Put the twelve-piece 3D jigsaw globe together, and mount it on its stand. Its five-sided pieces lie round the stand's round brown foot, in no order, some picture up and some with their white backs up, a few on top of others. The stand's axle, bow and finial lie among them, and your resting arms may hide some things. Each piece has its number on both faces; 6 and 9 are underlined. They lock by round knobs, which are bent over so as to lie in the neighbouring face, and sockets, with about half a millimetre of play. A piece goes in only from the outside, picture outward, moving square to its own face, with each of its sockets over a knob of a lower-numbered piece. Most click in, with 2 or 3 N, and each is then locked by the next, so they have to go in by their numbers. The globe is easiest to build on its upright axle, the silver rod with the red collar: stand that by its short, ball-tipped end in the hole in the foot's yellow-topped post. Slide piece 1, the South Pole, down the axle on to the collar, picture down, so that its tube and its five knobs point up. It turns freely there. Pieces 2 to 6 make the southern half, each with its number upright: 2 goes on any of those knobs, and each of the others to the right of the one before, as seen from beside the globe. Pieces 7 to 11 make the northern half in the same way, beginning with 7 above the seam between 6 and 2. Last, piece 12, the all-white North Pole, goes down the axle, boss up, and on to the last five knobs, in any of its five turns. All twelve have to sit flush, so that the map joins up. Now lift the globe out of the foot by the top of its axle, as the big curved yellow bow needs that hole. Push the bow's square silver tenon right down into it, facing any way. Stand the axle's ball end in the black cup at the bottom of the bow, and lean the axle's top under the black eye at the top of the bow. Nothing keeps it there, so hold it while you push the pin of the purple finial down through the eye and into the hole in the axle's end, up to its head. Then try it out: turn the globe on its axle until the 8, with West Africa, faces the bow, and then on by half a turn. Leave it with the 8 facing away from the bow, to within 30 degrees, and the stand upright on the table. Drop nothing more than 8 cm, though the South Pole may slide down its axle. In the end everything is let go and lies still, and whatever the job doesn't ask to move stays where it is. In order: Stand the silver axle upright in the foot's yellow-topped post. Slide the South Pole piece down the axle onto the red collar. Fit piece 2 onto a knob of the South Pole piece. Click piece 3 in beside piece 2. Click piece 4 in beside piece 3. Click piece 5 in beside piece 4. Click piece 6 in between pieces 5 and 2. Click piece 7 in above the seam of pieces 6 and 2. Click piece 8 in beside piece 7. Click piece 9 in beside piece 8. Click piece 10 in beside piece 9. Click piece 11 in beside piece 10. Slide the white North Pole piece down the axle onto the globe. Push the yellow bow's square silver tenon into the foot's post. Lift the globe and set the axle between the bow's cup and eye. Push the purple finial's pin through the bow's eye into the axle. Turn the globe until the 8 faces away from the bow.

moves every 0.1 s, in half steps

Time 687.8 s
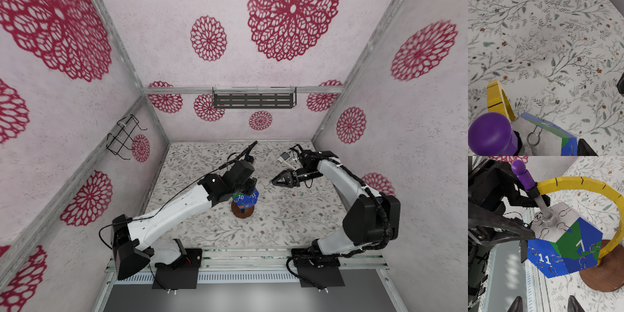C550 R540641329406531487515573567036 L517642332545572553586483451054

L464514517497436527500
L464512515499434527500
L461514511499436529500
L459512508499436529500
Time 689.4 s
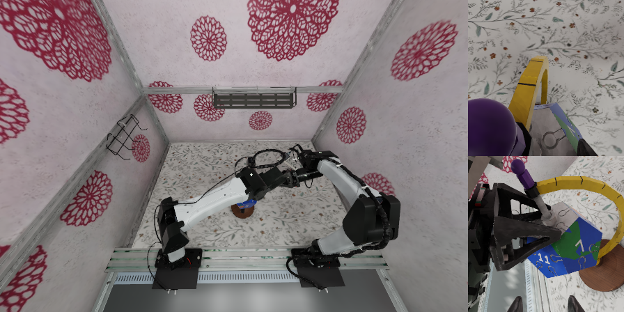C550 R540641329406531487515573567036 L515648332496581559600503501054

L476496502509492506500
L476496502510492508500
L476496500510494508500
L478496500507494507500
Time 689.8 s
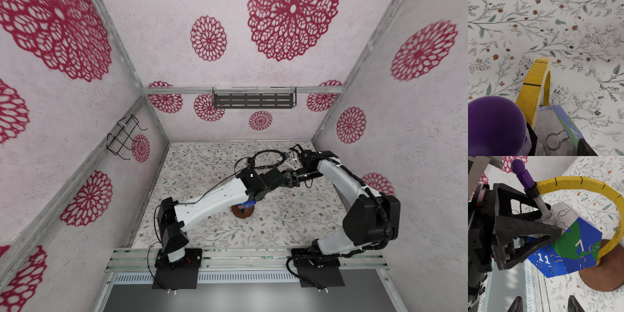C550 R540641329406531487515573567036 L514648333495579561600505503054

L482494499505496505500
L486494501
L490498500
L494500499
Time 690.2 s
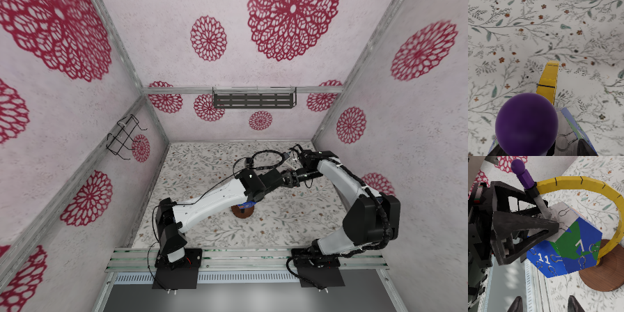C550 R540641329406531487515573567036 L512647333493578562600506505054

hold
hold
hold
hold
hold
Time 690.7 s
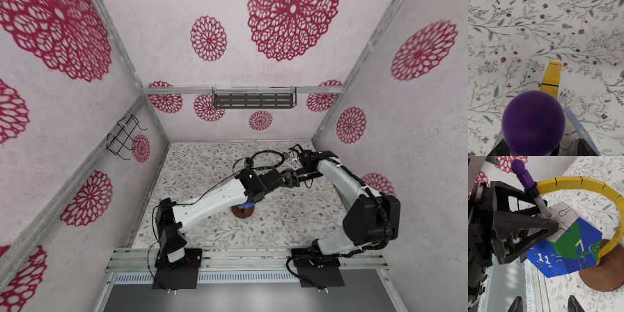C550 R540641329406531487515573567036 L512647333492578562600507505054

L502500500500500500460
L502500500500500500460
L502500500500500500464
L502500500500500500478
